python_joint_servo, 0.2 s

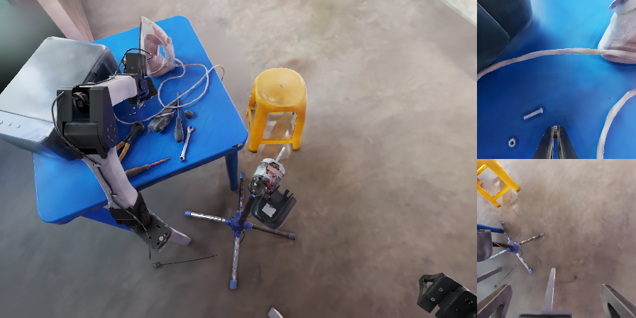R joints -14 76 99 -85 -5 -12, 271 -358 299, 46 0 -89, -1 -100 0, 92. L joints 37 114 74 -18 -18 -23, 347 645 41, 21 55 -81, 91 -41 -4, 6. Camera 88 -12 803, 32 23 -92, 60 -80 0
right.servo_j([-0.244, 1.333, 1.724, -1.487, -0.093, -0.211])
right.gripper.move(0.092)
left.servo_j([0.653, 1.988, 1.298, -0.312, -0.306, -0.405])
left.gripper.move(0.006)

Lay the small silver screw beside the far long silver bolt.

left.servo_j([0.645, 2.010, 1.317, -0.259, -0.290, -0.404])
left.gripper.move(0.000)
